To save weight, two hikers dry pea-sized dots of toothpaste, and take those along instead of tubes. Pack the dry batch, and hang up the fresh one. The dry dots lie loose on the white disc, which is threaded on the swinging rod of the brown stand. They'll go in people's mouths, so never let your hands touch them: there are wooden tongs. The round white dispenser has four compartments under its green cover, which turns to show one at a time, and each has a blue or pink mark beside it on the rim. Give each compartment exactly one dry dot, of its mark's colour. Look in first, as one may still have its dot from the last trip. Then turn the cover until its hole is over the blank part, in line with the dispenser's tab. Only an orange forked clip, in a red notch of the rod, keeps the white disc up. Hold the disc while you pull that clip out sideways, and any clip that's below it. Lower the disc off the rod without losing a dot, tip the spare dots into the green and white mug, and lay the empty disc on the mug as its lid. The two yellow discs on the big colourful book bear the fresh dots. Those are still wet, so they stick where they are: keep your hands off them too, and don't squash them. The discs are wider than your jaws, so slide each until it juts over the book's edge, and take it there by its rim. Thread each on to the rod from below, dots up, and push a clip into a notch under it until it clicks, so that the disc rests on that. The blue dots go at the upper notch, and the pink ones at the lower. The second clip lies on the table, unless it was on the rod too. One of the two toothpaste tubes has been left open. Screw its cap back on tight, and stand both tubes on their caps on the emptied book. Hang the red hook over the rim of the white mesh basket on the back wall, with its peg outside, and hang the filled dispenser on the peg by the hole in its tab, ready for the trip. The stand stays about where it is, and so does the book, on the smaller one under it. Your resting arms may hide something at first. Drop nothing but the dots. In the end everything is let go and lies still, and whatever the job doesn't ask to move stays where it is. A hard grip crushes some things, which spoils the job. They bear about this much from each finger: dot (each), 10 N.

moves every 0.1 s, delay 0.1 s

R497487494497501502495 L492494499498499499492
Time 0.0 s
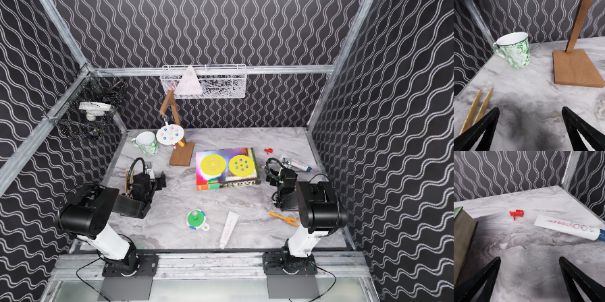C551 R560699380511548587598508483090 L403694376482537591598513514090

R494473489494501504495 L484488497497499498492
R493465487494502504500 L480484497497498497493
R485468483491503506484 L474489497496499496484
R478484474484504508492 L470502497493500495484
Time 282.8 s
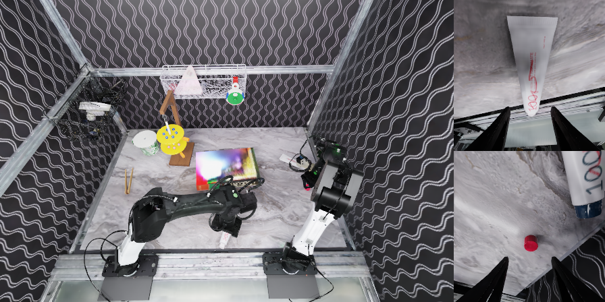C551 R595700363502600497586500552066 L493700311493599486594502465058

hold
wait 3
R501508502 L504508504
R502516503 L507517507
R502521503 L507522506
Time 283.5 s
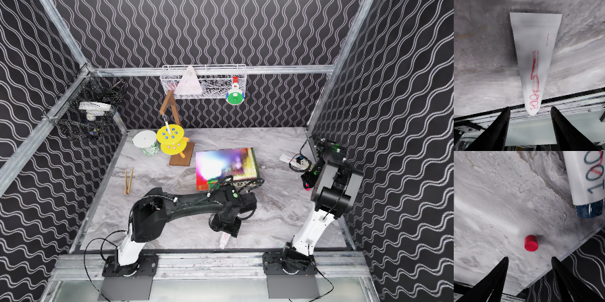C551 R594701362502600497586500552066 L492701310492599486594503466058

R502522505 L506523504
R503520506 L505520502
R503518507 L505519501501501497500
R503513507 L506514502501501497500
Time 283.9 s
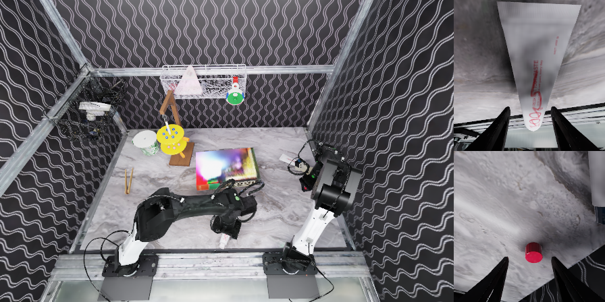C551 R594708362501600496586501552066 L492708310490598485594504466058

R503508506 L506509503
R503504506 L506504503
R502503505 L505503503
R502503504 L504503503
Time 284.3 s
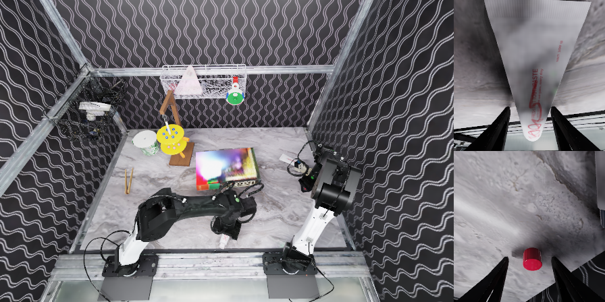C551 R594709362501600497586500552066 L493709311491599486594504466058

R501502503 L503503502
R501502502 L502502502
L501502501
R500500501500500500460 L501501501500500500460
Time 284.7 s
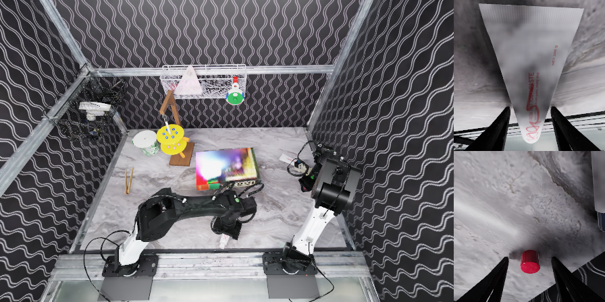C551 R595710363502600497586500552066 L493710311492599486594503466058

R500499500500500500460 L500501501500500500460
R500499500500500500460 L500500501500500500460
R500499500500500500472 L500500500500500500464
R500499500500500500474 L500500500500500500464
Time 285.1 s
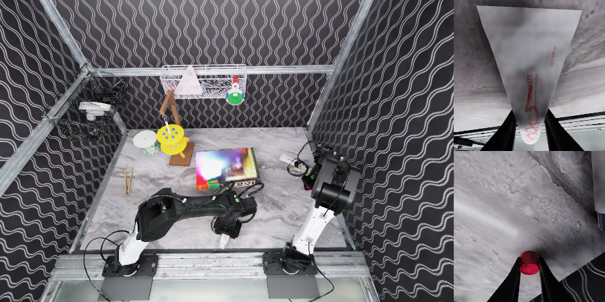C551 R595710363502600497586500552027 L494710311492599486594502465037

R500499500500500500474 L500500500500500500464
R500499500500500500474
R500485500 L498486497
R499471500 L497472494
R491461500501495499490 L492461495499496498490
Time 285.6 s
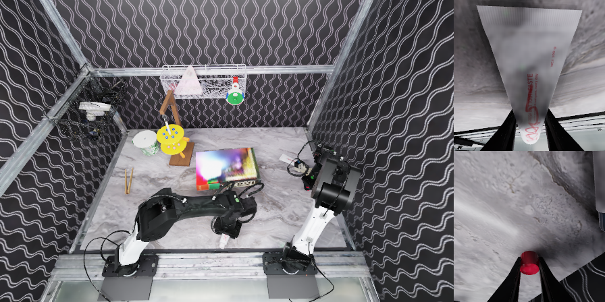C551 R595710363502600497586500552027 L493710311492599486594503465037

R483456499503491499490 L489452498498492495490
R471458496505484499490 L486447504498485491490
R461462496507479499490 L481450507496480489490
R466474496505482499490 L483464507496482492490
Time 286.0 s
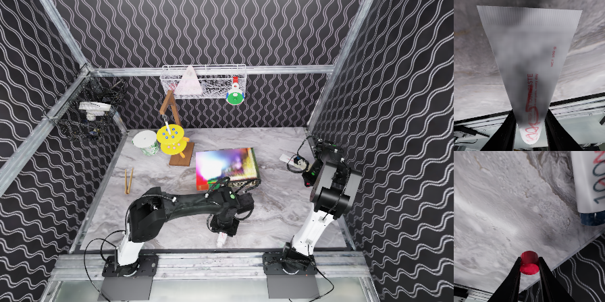C551 R591700363503600500581498558027 L490701311496599485596500471037

R464479493504481500490 L484469507494481492490
R464480494505480500490 L486470506493481490490
R469482494504483500490 L489473502493484491490
R466478495506482500490 L490468506493482489490
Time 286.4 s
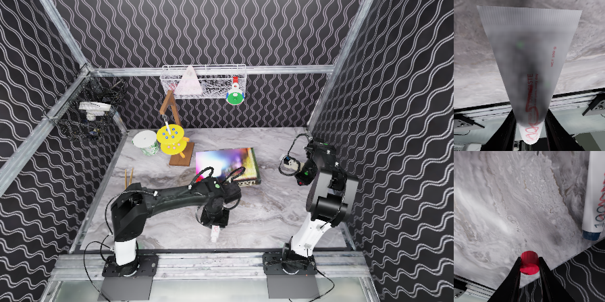C551 R580694362503600504569495573027 L482695314503598481599495489037

R464477495507481500490 L490467507492481487490
R469482494506483500490 L491472503493484489490
R466479494506482500490 L490470506492483489490
R464479494507481500490 L491469506492482488490
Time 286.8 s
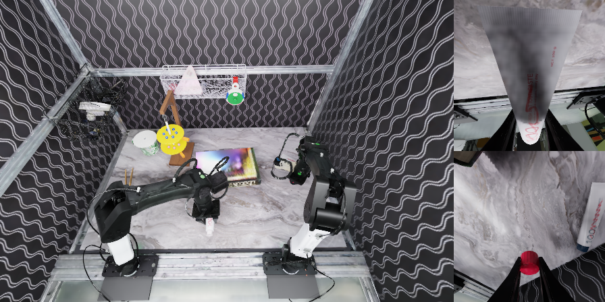C551 R571689361502599510555491583027 L477690318513596477599488507037

R469483494505483500490 L492473503492485489490
R466481492506482500490 L489473506491484488490
R465480492507481500490 L490472507490483487490
R470483492505484500490 L492475504492486489490
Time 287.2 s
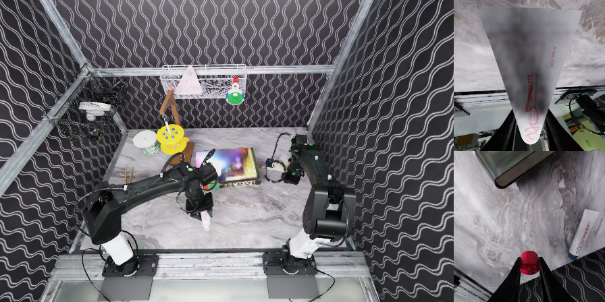C551 R561685360500599515539486591027 L472686321524593473596483524037

R467481492506482500490 L492475506491485488490
R465480492507481500490 L491474507490484487490
R470483493506484500490 L494477503491486488490
R468481491507482500490 L492477507490485488490
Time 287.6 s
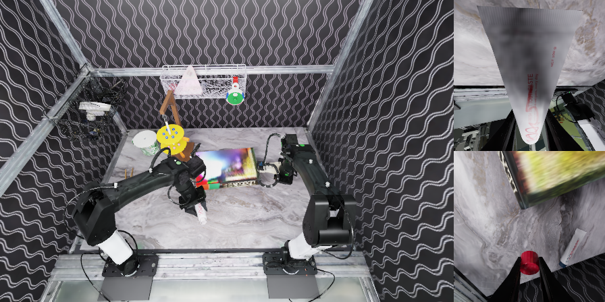C551 R551680359497598520522481596027 L467684325535589470589479540037

R466481490507481500490 L492476508489484487490
R471484491506484500490 L495478505491487488490
R468482491506483500490 L492479509490485487490
R467481491507482500490 L492478509489485486490
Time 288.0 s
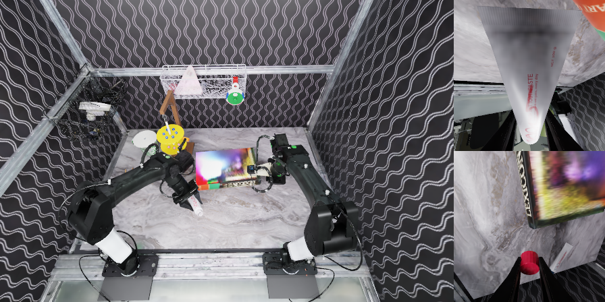C551 R541676357494597524505476597027 L462683329545584470580478556037

R472483493506484500490 L496479506490488487490
R469478493509483500490 L494479510490486487490
R467474494510482501490 L493481510488485486490
R471475496509484501490 L496483506489488487490
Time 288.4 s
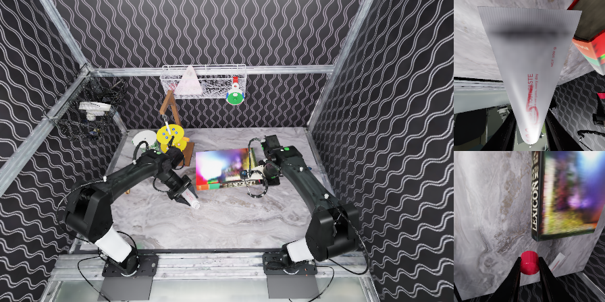C551 R532674354490596525488473596027 L458681334556578471569476568037

R469473497510483501490 L493485510487486487490
R467474496511482501490 L494486511486485486490
R471477495510485501490 L497487508487488488490
R469475495510483501490 L494486511486486487490
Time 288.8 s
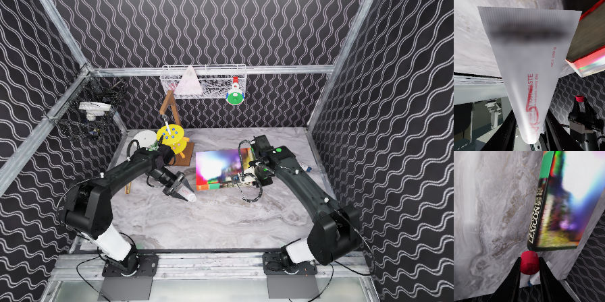C551 R521670352485595528471469590027 L453680339566570473556477579037

R467472496512482501490 L494485513486485485490
R472474498511485501490 L497484510488487487490
R470476496511484501490 L494484513487486486490
R469476497511483501490 L494484515486485485490
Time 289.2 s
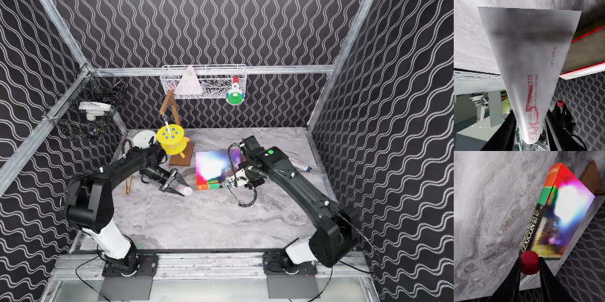C551 R511666349479593530456463582027 L449681344574563477543482588037

R473477498510485501490 L497484511488487486490
R468477498511484501490 L500484507491491489490
R466479498511482500490 L506482500495495491490
R471482498510485500490 L507483498496497492490
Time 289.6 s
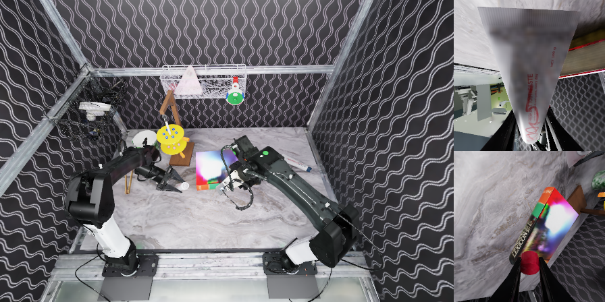C551 R503661347473591532443458571027 L446681347580556480532487594037

R468480499511484501490 L507485498497498493490
R466478498512483501490 L506485498498498493490
R470480500511486501490 L505487498498498494490
R467479499511484502490 L504489498499499495490
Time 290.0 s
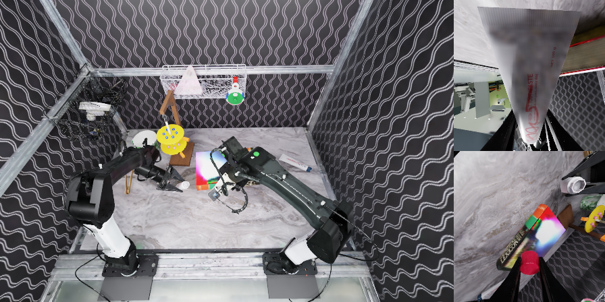C551 R493658344468589532431455557027 L447679347582553480530488595037

R465478498512482502490 L502491498500499497490
R470480499511485502490 L501494498
R467479497511483502490 L500496498
R464478497512482502490 L500498499
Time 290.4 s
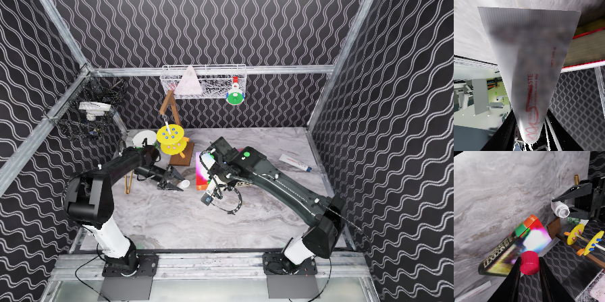C551 R483654342462587531422451540027 L448677347585550481529487595037

R457477495513478503490
R458479493513478502490
R469482496511484503490
R473489500509488503490
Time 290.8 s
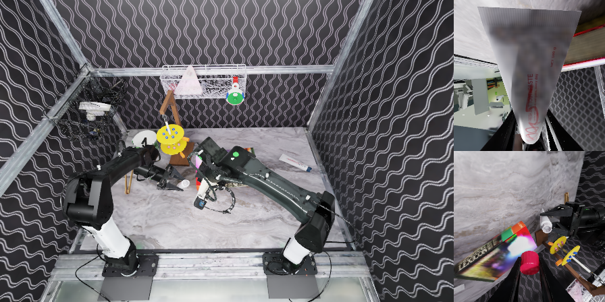C551 R472651340456585530417449521027 L448677347585550481529487595037

R477495503507491503490
R477497504506493504490
R479498505505495504490
R482496504505497505490
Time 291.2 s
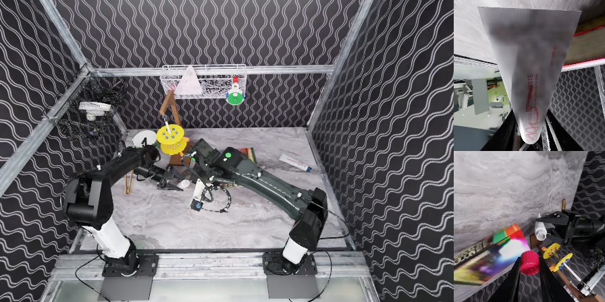C551 R468653340455584529414450513027 L448677347585550481529487595037

R484497503504498505490
R486498503504498505490
R487502503503498504490
R488505502502498503490
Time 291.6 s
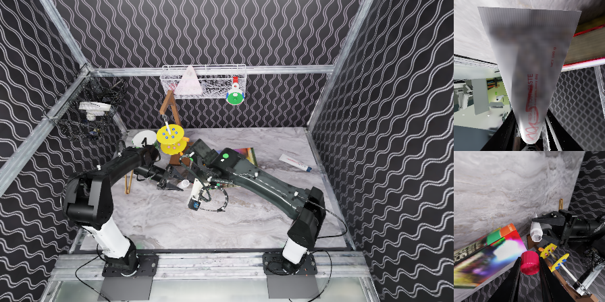C551 R465653341453583531415448511027 L448677347585550481529487595037

R487504502502498503490
R489502501502499503490
R491499500502499503490
R492497499502499503490
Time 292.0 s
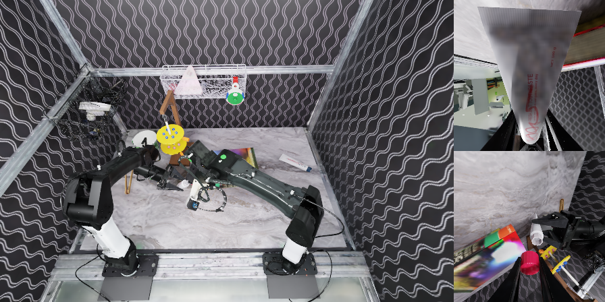C551 R464656342453583531415448511027 L448677347585550481529487595037

R493496499502498502490
R493497499502498502490
R493497499502499502490
R494496499502499502490
R496497500
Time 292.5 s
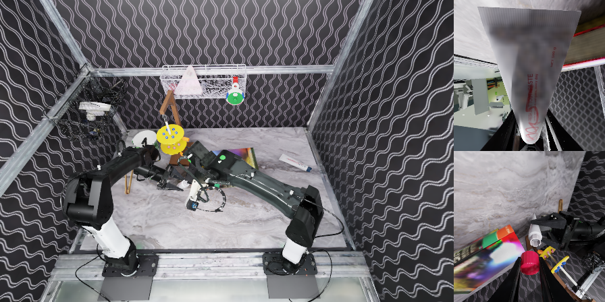C551 R463656342452582531416447509027 L448677347585550481529487595037

R498498501
hold
hold
hold
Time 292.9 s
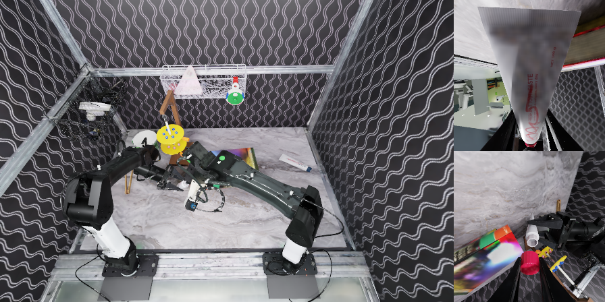C551 R462655342450581531416446508027 L448677347584550481529487595037

R498503502
R494507503501500501490
R492510504
R491512504502499501490
R490512504
R490512504
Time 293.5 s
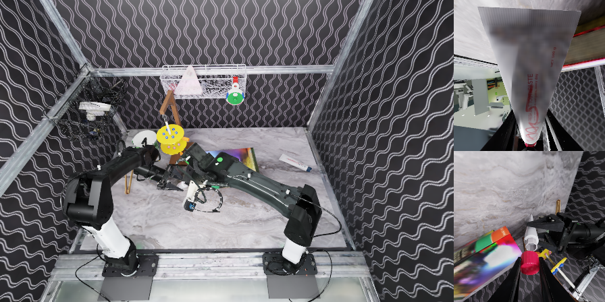C551 R459658342449580532417445508027 L448677347584550481529487595037

R492508504
R496505503
R499502502
hold
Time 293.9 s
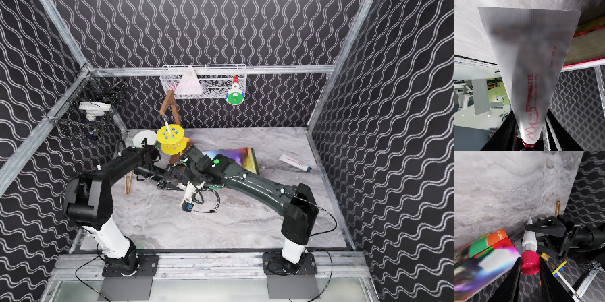C551 R457660343449580532417444507027 L448677347584550481529487595037

R499504502
R497508503
R496510504
R496512504
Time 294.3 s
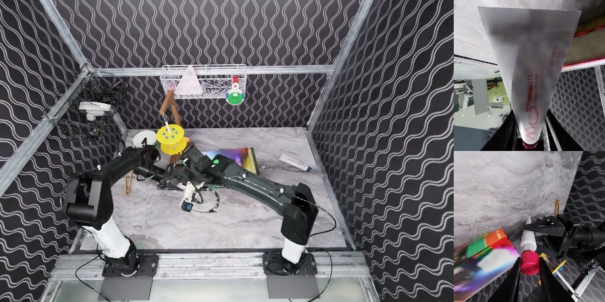C551 R456660343448579532418444506027 L448677347584550481529487595037

R496509503
R496508503
R496508503
R496508503
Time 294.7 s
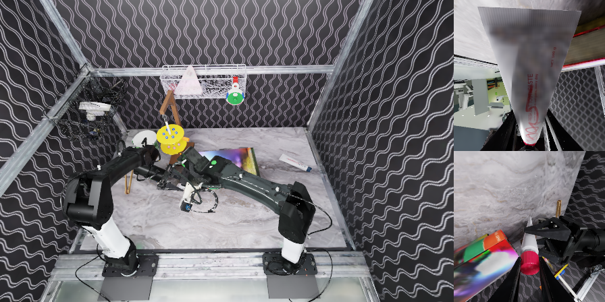C551 R455663344449580532417444506027 L448677347584550481529487595037

R497506502
R499504501
R499503501
R499503501
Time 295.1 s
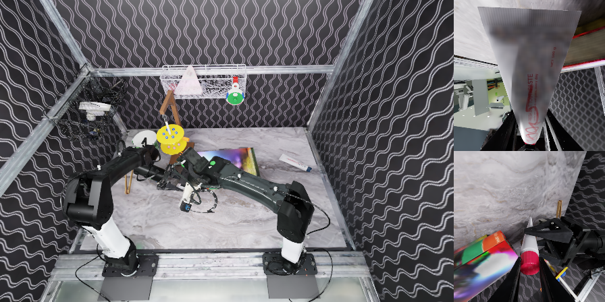C551 R455664345449580532417444506027 L448677347584551481529487595037

R499502501
R499502501
R499502501
R499502501
R499502501
R499502501
R499502501
hold
L501498499
R500501500491515506506 L501498499
R500501500481529511500 L501498499
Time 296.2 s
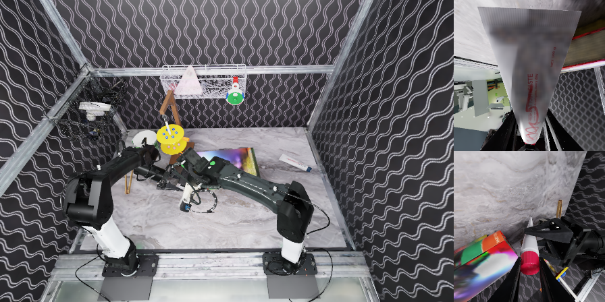C551 R454664345449580532417444507027 L448678347584551482529487595037

R500501500473541516500 L501498499
R501500500469548518500 L502498499
R501499500466551519500 L501498499
R501499500465553520500 L502498499
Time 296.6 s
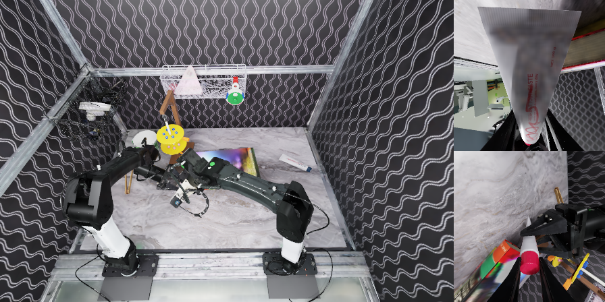C551 R454665345450580533435440547028 L447678347584552482529487595037

R501499500464554521500 L502498499
R501499500464555521500 L502498499
R501498500464555521500 L502498499
R501498500464555521500 L502498499
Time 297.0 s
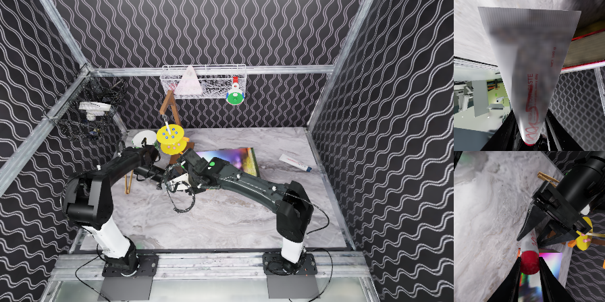C551 R455666345452582531479454587028 L447678347584552482529487595037

R501498500464555521500 L502498499
R501498500463556522500 L502498500
R501498500462557522500 L501498500
R501497502461561524506 L501497502
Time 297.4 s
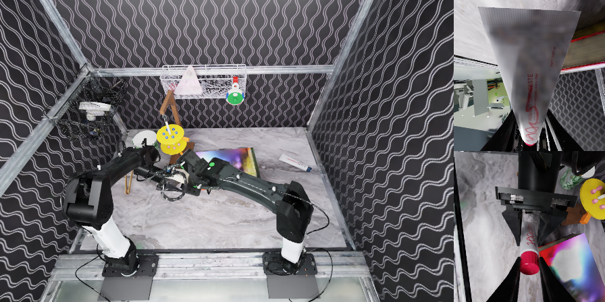C551 R455666344453583529528483595028 L447678346583552481529489595037

R502497503470546518500 L501497503
R502498502480531512500 L501497503
R503498502488519508500 L501497503
R503498502492513505500 L500497503
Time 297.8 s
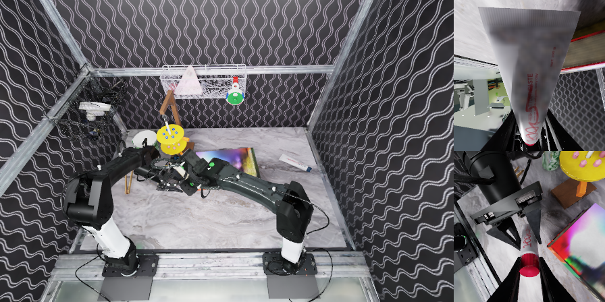C551 R454666344452583528561509578028 L448678346583552480530489595037

R503498501494509504500 L500497503
R503498501495507503500 L500497503
R502498500496505502500 L500497503
R502499499498503501500 L500498503
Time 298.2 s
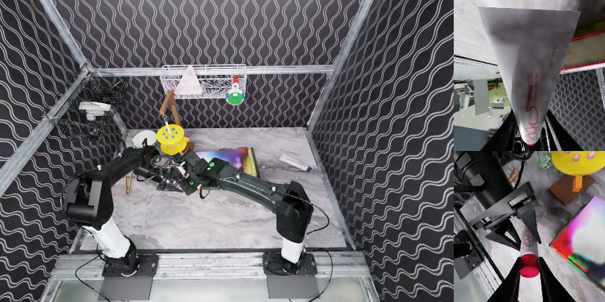C551 R454666344451583528567515573028 L448678346583552480530488595037

R502499499 L500498503
R502499499 L500498503
R502499499 L501498503
R502499498 L501498502
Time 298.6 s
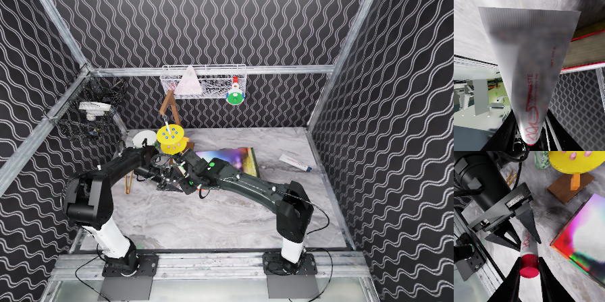C551 R454666344451583528569517571027 L448678346584551480529488595037

R502500498 L500498502
R502500498 L500499502
R502500498 L500499502
R502501499
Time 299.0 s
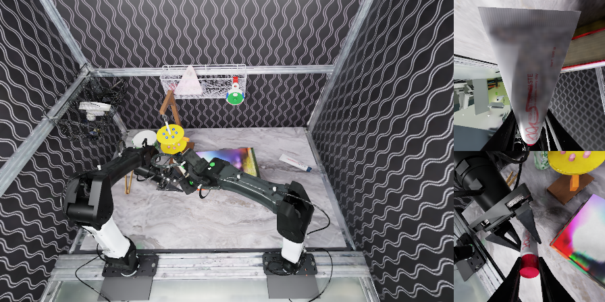C551 R454665344451582528569517571027 L448677346584550481529488595037

R502501499
R502502499
R501502498
R502502498
R502502498
R502502499
R502502499489514505500
R502502499480528510500
R501502498471542516500
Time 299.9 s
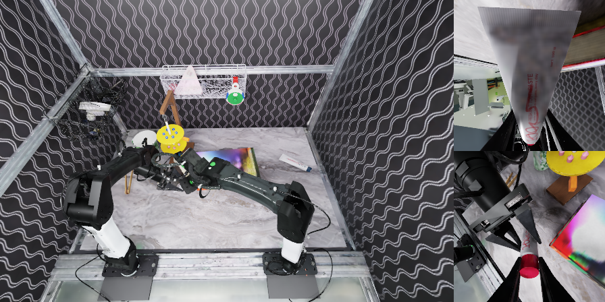C551 R455665345451582529571519568027 L448677346584550481529487595037

R501502497466549519500
R501502498463554521500
R501502499461557522500
R500501499461557522500
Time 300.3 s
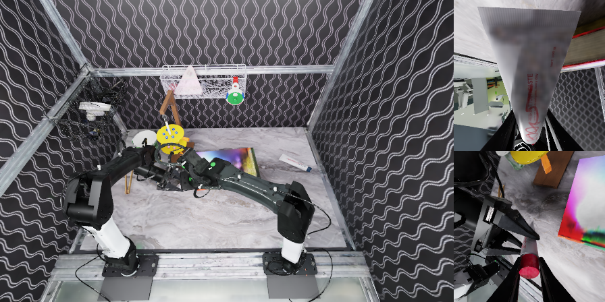C551 R455665344450582527586544526028 L448677346584550481528489595037

R500500499461557522500
R500500499461558523500
R499499500461559523500
R499499500471543517500 L499502499
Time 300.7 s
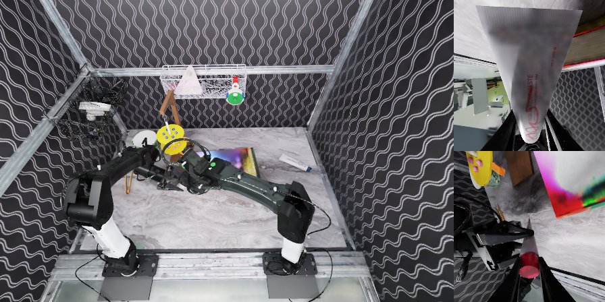C551 R455666344448581526574558466028 L448677347585550481528488595037

R499499500481529511500 L499502499
R500499501488518507500 L499502499
R500499501493512504500 L499502499
R500499501496508503500 L499502499
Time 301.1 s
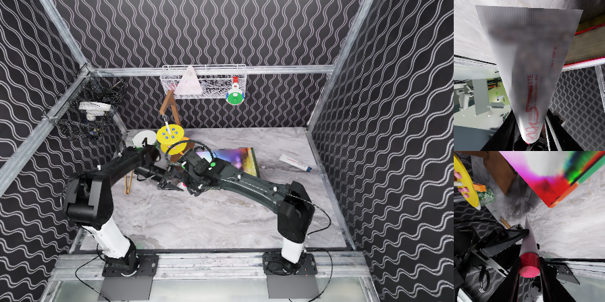C551 R454665343446581525556556439028 L448677347585550481529486595037

R500499501497506502500 L499502499
R500499502498504501500 L500502499
L500502498
L499502499
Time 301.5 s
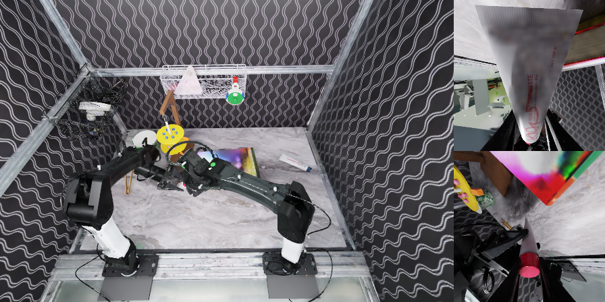C551 R454665343446580525551555433028 L448677347585550481529486595037

L499502499
L499502499
L499502499
L499502499
R499499501501499500518 L499502499
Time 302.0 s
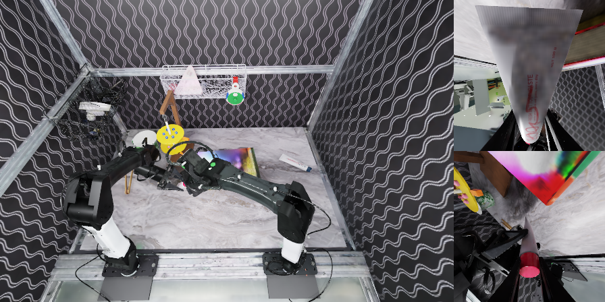C551 R454665343446580525550555433027 L448677347585550481529486595037

R499499501501499500518 L499502499
R498498501502499500511 L499502498
R496496503503499501500 L499502497
R496496503503499502500 L499502497
